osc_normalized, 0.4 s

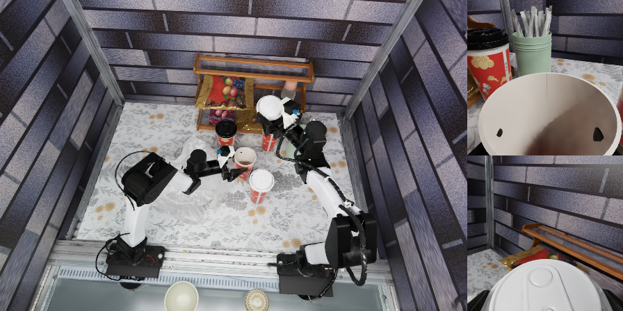R 420 -141 371, 77 63 9, 61 -78 15, 90. L 353 -56 130, 33 -94 -6, -94 -34 1, 78. Camera -161 -34 1002, 53 1 -85, 6 -100 2

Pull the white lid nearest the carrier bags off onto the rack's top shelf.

[0.278, -0.175, -0.012, -0.010, 0.151, -0.406, -0.84, 0.000, 0.002, 0.001, -0.003, 0.005, 0.002, -0.59]
